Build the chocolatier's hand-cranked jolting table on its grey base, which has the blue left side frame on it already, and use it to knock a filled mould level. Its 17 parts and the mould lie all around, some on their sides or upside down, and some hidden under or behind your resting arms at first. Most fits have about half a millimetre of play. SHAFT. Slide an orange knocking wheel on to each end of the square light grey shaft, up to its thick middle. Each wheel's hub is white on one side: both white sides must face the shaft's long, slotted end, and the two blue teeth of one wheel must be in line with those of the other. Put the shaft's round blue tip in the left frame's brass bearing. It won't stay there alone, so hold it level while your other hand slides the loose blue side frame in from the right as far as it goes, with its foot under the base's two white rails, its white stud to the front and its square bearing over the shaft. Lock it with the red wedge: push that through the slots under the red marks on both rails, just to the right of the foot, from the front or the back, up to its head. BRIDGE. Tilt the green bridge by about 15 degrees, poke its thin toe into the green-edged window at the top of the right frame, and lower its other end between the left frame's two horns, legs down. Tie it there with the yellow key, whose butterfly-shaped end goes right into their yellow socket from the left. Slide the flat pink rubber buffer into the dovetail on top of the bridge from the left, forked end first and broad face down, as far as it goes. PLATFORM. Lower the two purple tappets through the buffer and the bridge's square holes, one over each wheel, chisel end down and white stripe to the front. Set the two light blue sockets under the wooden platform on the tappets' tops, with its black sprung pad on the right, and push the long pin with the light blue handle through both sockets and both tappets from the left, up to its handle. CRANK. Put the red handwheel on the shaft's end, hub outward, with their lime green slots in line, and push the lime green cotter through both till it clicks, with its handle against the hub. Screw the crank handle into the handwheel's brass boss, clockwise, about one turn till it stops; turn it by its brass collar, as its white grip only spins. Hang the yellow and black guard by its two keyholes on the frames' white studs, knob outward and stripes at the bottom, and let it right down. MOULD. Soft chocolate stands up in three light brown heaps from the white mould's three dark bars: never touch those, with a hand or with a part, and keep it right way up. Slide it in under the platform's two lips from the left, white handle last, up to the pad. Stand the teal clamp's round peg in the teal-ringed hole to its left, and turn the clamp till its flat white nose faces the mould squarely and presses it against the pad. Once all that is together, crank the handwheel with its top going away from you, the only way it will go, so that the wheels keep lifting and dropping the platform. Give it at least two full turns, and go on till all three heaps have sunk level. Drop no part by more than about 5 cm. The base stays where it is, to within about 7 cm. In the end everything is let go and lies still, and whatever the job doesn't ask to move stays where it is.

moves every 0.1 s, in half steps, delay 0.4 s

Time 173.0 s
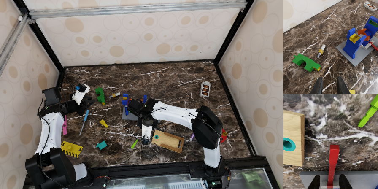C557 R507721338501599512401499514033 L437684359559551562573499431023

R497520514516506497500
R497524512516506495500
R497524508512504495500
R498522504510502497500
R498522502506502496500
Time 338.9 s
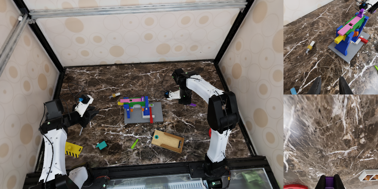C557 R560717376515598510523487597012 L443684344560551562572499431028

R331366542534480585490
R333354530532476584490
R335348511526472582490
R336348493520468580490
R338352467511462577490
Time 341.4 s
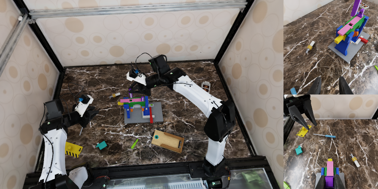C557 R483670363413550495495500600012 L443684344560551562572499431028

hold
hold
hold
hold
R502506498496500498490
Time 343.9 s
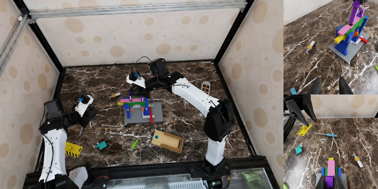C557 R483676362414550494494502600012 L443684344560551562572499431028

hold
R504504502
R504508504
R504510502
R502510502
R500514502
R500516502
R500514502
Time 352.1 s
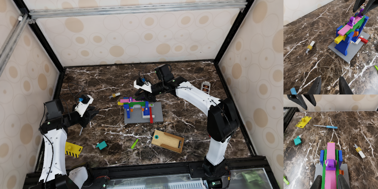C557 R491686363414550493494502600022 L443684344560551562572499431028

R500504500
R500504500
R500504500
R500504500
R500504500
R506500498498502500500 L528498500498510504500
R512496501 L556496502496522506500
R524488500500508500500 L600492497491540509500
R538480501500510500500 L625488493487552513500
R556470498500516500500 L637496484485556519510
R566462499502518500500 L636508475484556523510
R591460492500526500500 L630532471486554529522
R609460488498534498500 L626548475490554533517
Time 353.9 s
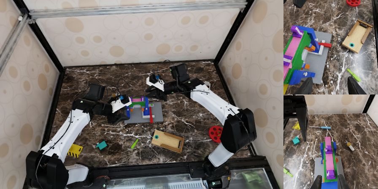C557 R509675362412547510510497599022 L487688339572569510518496402061

R631572463486566493500 L603570467511534521510
R602566473488556495500 L603572461513534519506
R577554485492546497500 L609572458513534517500
R544536501494530498500 L595566463513528511500
R526526506494520498500 L578562469513520509500
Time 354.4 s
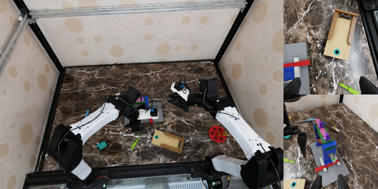C557 R537678353422550538543498590022 L511702329558581489487495401093

R515516509496514498500 L551546486512510505500
R513514509496510498500 L536532501510504501500
R512514507496510498500 L523516510506498498500
R510514507496508498500 L515508511
R508512505496508500500 L512506507
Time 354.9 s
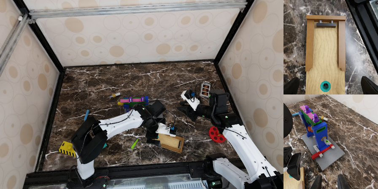C557 R545683350430551549557499582022 L528716318547586481467497406093

R506510502 L508506505
R504504502 L508506503
L506508502
L506506502
L504502502
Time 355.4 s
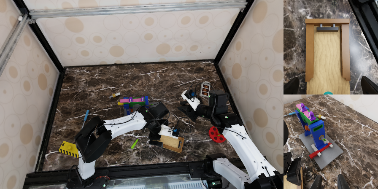C557 R547685351432553551560501580022 L530717319548586483468499405093

L504498502
L504496500
hold
hold
hold
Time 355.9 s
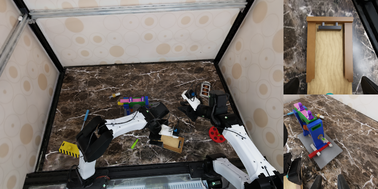C557 R547685351432553551561501579022 L530718320547587484469499405093

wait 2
L496494504502500500500
L491484509502500498500
L483464521504496494500
L476442528507494492500
L461412541511492489500
L450384549515490483500
L436360552519488479500
L424352549521488479500
L408360522517492481500
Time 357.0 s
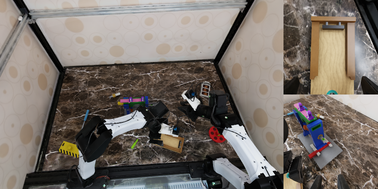C557 R547685351432553551561501579022 L528715323549586486472501404093

L398370497515498481500
L408428433499514484500
L424486380485528487500
L443546342470540492500
L455566336462544493500
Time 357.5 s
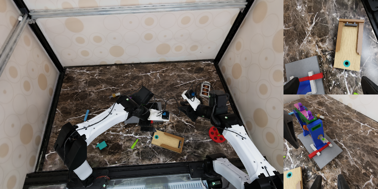C557 R547685351432553551561501579022 L515689334560580504483518403093

L469558347465542490500
L476546358469540486500
L493530397479528484500
L509518434489518485500
L516500469497510486500
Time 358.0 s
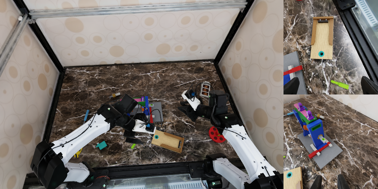C557 R547685351432553551561501579022 L503695311561577483467505406093

L511494483499504486500
L505490488497502490500
L501492486495502492500
L499490486495502492500
L499492486494502494500
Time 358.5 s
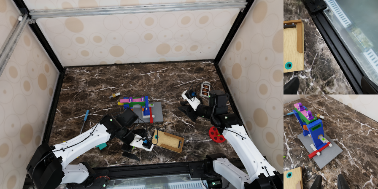C557 R547685351432553551561501580022 L503701299561574471457500410093

L497492488496502494500
L499494490
L498498494
hold
hold
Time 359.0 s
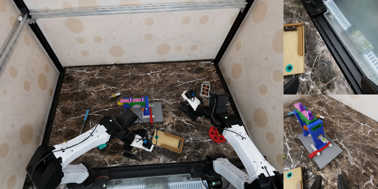C557 R547685351432553551561501580022 L503700298563571469456500410093

hold
hold
L493492514506496504500
L488484527510492507500
L465452544522486508500
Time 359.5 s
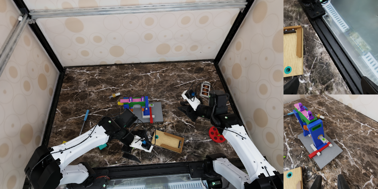C557 R547685351432553551561501580022 L503699297564570469456500410093

L445420564533480510500
L445398510525496490500
L452396444510518473500
L448444382488530473500
L446478352474534474500
L439536373472520498500
L435570403477506516500
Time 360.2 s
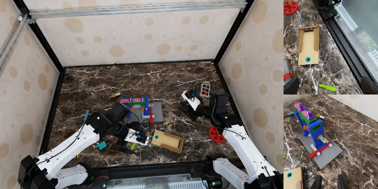C557 R547685351432553551561501580022 L497684301570569482461515409093

L440588438486494529500
L445598458491488537500
L467578478496488532500
L490556493500488522500
L503532508503490514500
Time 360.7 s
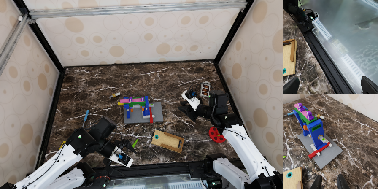C557 R547685351432553551561501580022 L486689279571562466452507413093

L505516514505490508500
L505508518506492506500
L501506514506494504500
L499508512506496504500
L499508512504496504500
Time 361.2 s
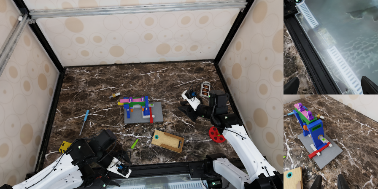C557 R547685351432553551561501580022 L482698274565568466453500411093

L499506510504498504500
L498504506
L498504504
hold
hold
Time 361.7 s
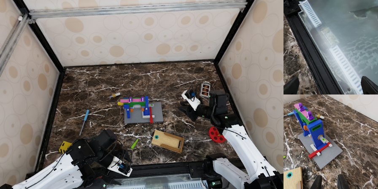C557 R547685351432553551561501580022 L483699275565569468455501411093

hold
L498500500506504504500
L498500502512508507500
L496502502521516514500
L494500504527524516500
L492498505533528520500
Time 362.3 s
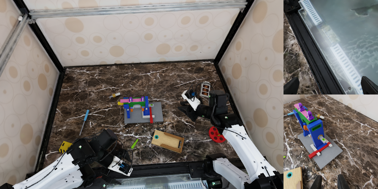C557 R547685351432553551561501580022 L482700276564571469456501410093

L489500509535528520500
L487500511539532523500
L485500515542532523500
L487494519552540528500
L486492525558548530500
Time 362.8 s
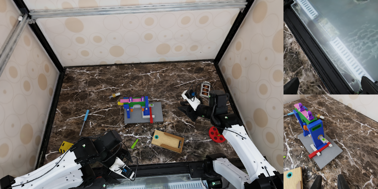C557 R547685351432553551561501580022 L482700276552581472443508418093

L490484529564552531489
L490482535566552531489
L488480523556556528483
L487476511546560525489
L481480489528566526481
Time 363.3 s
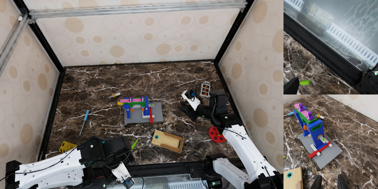C557 R547685351432553551561501580022 L482699278532594487421519442089

L476482470514570527486
L469484452498570526478
L464486439488570527485
L462486437480562525487
L462486439476554522494
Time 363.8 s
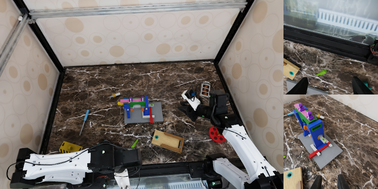C557 R547685351432553551561501580022 L483696277516599502403516482060

L464484443475548520500
L464482443475544518500
L464480443475542518500
L462480443473542518500
L463482451477534516500
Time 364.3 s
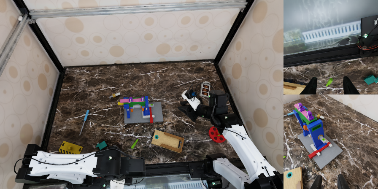C557 R547685351432553551561501580022 L480695268503600492402505518040

L465482459479528515500
L470484470485518513500
L475486478487512511500
L479490484491506509500
L481490487493504508500
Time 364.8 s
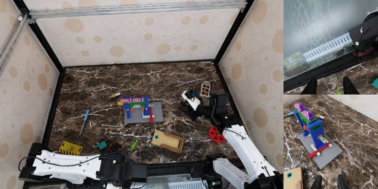C557 R547685351432553551561501580022 L477693260494598481408502539040

L481490489493502508500
L481490489493502508500
L485492491495502508500
L488494493498502506500
L494498496
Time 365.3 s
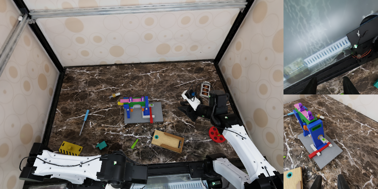C557 R547685351432553551561501580022 L476692259492597479410502543040

hold
hold
hold
hold
hold
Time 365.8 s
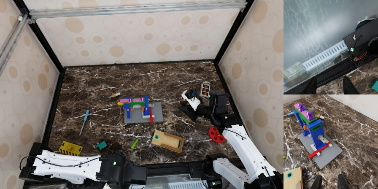C557 R547685351432553551561501580022 L474691258488597477410500544040

R487482513508494495500
R472464526517490489500
R435430517529480486500
R404412499535470482500
R391398480541468483500
R394398473541470485500
R402406461537474487500
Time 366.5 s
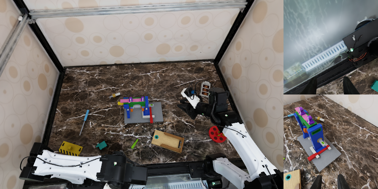C557 R543679353431551551556495582022 L474691258488596477410499544040

R405412451535476488500
R410420436533476490500
R413426424533474490500
R422438408531472488507
R429446399529470488507
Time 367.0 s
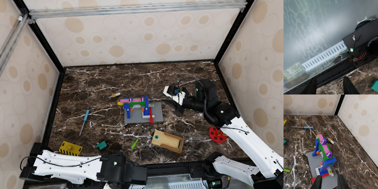C557 R518654344419541543532468589022 L474691258488596477410499544040

R440454388529470488512
R446456382529470488509
R459458375531470490513
R467456373531470492508
R481458372530470494512
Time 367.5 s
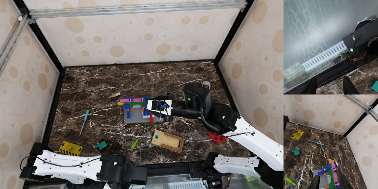C557 R501636321410534527507450587032 L474691258488596477410499544040

R489458375530472496508
R501460378530472498511
R508462382530474500507
R511482376534470494512
R511502370541468491509
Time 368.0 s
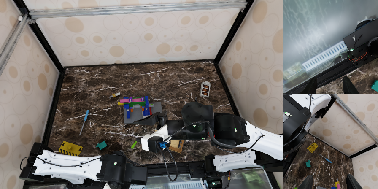C557 R494623289405531504482436575052 L474691258488596477410499544040

R499552372552464478513
R490594379562464468509
R490626389571464465514
R498638390573460463509
R505642398579458465513
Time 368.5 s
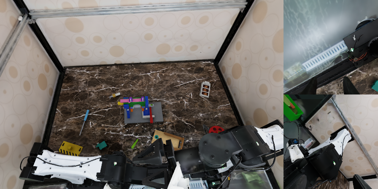C557 R497617256408534480460422549073 L474692258488596477410500544040

R509642406580454470509
R499654428588454470505
R490664447594456471500
R476672476600456471500
R468674494602456471500
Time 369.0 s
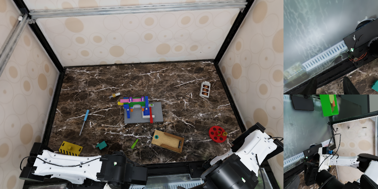C557 R498643232427564476434425497093 L474692258488597477410500544040

R469670514602454469500
R472664524601452467500
R482632529584458470500
R488602533568464475500
R492570535551472482500
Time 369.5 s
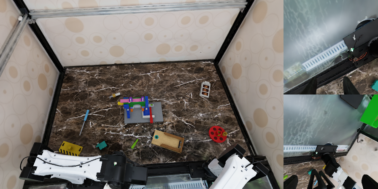C557 R492676226447585502429458443093 L474692258488597477410499544040

R492554535543478485500
R487554539535486486500
R485560543531492488500
R487554537525494492500
R492550530521496493500
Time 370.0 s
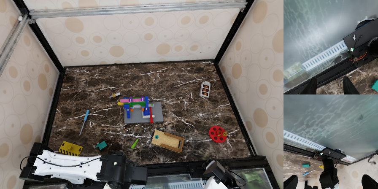C557 R489691228455588518439485422093 L474692258488597477410499544040

R499540520519496493500
R501534516517496493500
R503532516517498493500
R505530518517498493500
R505530518517498493500
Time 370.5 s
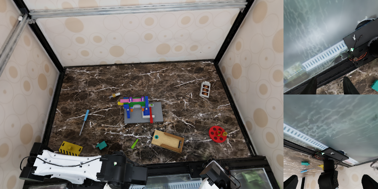C557 R486696231457587523441492420093 L474692258488597477410499544040

R505530518517498493500
R505528516514498495500
R505518512510500497500
R503506508
hold
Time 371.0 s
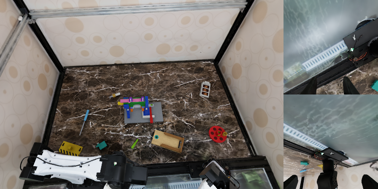C557 R486698232457587525441494419093 L474692258488597477410499544040

hold
hold
hold
R523502482491504491495
R543504463483510483495
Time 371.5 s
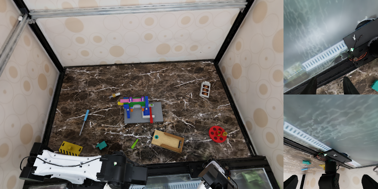C557 R486700234458586529441499419093 L474692258488597477410499544040

R579508437472520470460
R606508415463530459460
R593522432470526464476
R567536461480520473500
R537530487489514481500
R523522494493510487500
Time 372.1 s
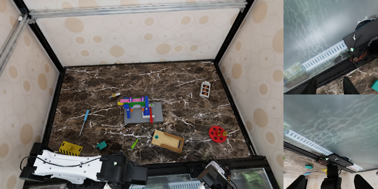C557 R494701227470593522435497424049 L474692258488597477410499544040

R511510491492508493500
R509506493494506496500
R508506495494506496500
R508506495494504496500
R506504494496504496500
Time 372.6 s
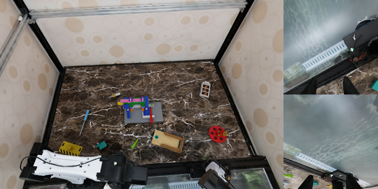C557 R500705224478596520431499427047 L474692258488597477410499544040

R502502494
R500500496
hold
R498496498
R498496500
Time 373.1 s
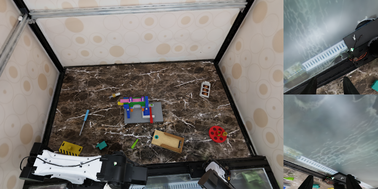C557 R501706223481596518430499429047 L474692258488597477410499544040

R498496500
hold
hold
hold
hold
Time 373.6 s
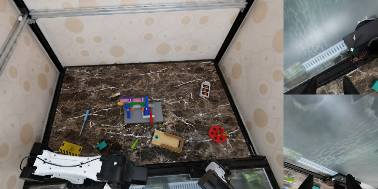C557 R501706223481596518429499429047 L474692258488597477410499544040

hold
R502486502492516501500 L500496504496488498500
R504472502484532501500 L500492506492478497500
R506452500474554502500 L501484510486460497500
R510434501466572502500 L501478510480446497500
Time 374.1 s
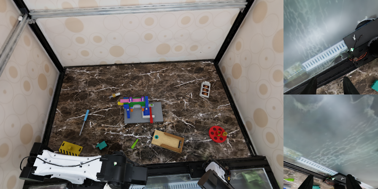C557 R501706223481597518429499429047 L474692258488597477410499544040

R514426501462578501507 L501474508476436496500
R518422503460580499507 L500472506472432496500
R514424505462576499512 L501468508468422496500
R508430505464574501508 L503466510464414495500
R500440506468572502511 L518472525463408491500
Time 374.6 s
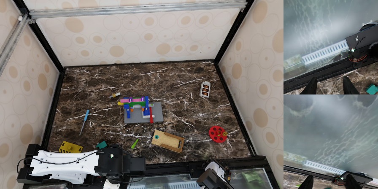C557 R501701223485598512412492454050 L475689262497596471403504522040

R495448510470570502508 L531480540463404487500
R485454511470570502513 L545492569467402484500
R477456514470572504509 L558498592473402478500
R469460518470572506514 L554500614478402474500
R463462519471572508510 L547498628482404471500
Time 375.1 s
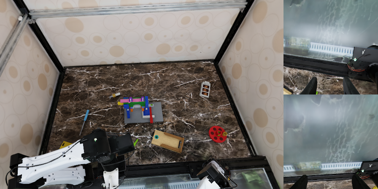C557 R501693226489599501401489499068 L477684269522589461406508466040

R457464519471570512512 L528494640486404467500
R453466517471568514507 L514492647488406465500
R453466515471566514500 L491490652491406463500
R455470515473562512500 L475488653495408462500
R461474513475554510500 L454486647499412462500
